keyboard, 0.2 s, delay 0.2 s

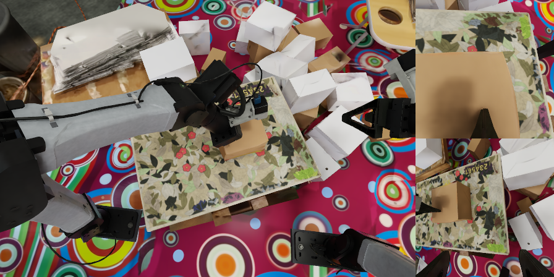R 312 395 189, -44 80 41, 90 39 20, 80. L 73 518 200, 58 81 -2, 18 -16 -97, 0. Camera 613, -1 94 34, 100 2 0

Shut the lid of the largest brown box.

L> d1 r3
